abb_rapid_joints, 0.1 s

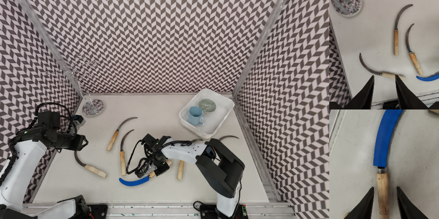R joints 52 108 68 -44 -14 -71, 183 -4 25, -14 22 -97, 83 56 0, 45. L joints 14 69 61 -59 10 24, 269 342 173, 40 -8 -91, -20 -98 0, 45. Camera -42 -57 798, 63 1 -78, 0 -100 -1
T_ROB_R: MoveAbsJ [52.3,107.9,67.9,-44.0,-13.7,-71.2], vmax, fine, tool0;
T_ROB_R: g_MoveTo 44.7;
T_ROB_L: MoveAbsJ [14.4,69.1,60.8,-59.3,10.5,23.7], vmax, fine, tool0;
T_ROB_L: g_MoveTo 44.7;

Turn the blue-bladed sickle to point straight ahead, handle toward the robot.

T_ROB_R: MoveAbsJ [52.5,108.2,66.8,-43.3,-13.7,-70.3], vmax, fine, tool0;
T_ROB_R: g_MoveTo 45.7;
T_ROB_L: g_MoveTo 45.2;
